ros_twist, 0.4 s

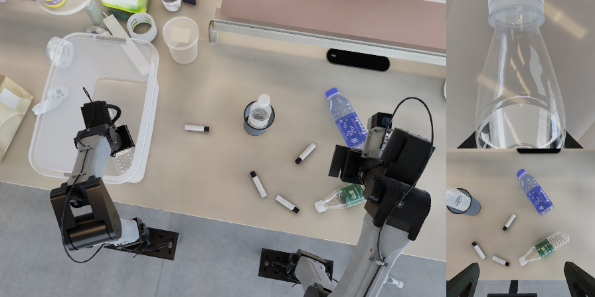R 272 -269 318, 49 0 -87, 0 -100 0, 92. L 274 364 28, 20 13 -97, 54 -84 0, 57. Camera 60 -4 1064, 24 4 -97, 17 -98 0

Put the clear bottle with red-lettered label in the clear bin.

right_twist: {linear: {x: -0.007, y: -0.004, z: 0.001}, angular: {x: 0.00, y: -0.01, z: -0.02}}
right_gripper: {position: 0.092}
left_twist: {linear: {x: -0.001, y: 0.002, z: 0.001}, angular: {x: 0.00, y: 0.00, z: 0.01}}
left_gripper: {position: 0.053}
